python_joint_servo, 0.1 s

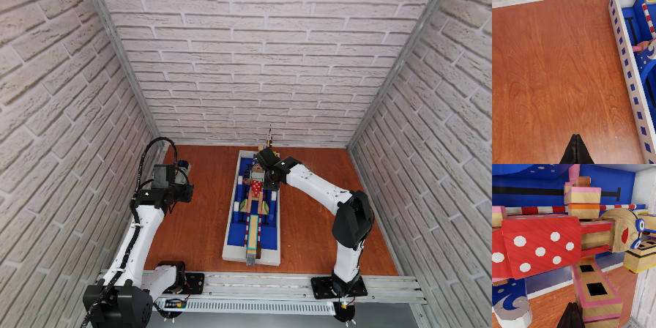R joints 35 110 97 -52 16 -50, 387 -47 158, 47 5 -88, 88 -8 47, 0. L joints 0 61 57 -46 7 8, 298 286 212, 63 -11 -77, -18 -98 0, 0. Camera -118 50 890, 63 1 -78, 2 -100 1
right.servo_j([0.614, 1.927, 1.697, -0.911, 0.274, -0.873])
right.gripper.move(0.000)
left.servo_j([0.000, 1.067, 0.998, -0.802, 0.118, 0.137])
left.gripper.move(0.000)

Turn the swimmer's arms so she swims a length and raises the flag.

right.servo_j([0.552, 1.947, 1.743, -0.878, 0.189, -0.967])
left.servo_j([0.000, 1.067, 0.998, -0.801, 0.119, 0.137])
